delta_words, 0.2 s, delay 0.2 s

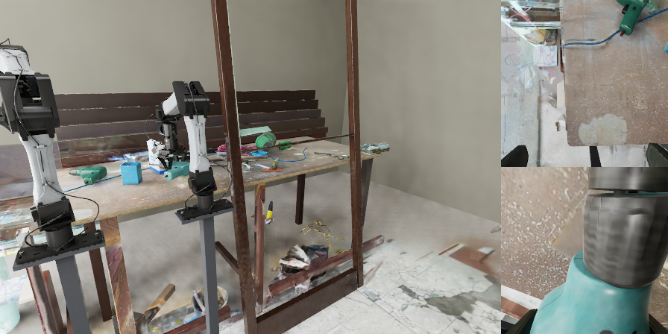R -331 351 1117, 4 100 -6, 45 3 89, 70. L -719 140 877, -24 88 42, 86 -1 52, 92. Camera 444, 0 30 96, 100 0 0

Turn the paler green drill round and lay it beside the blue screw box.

R left 23 up 20 near 26 tipaway 3 cw 39 close 25 L right 0
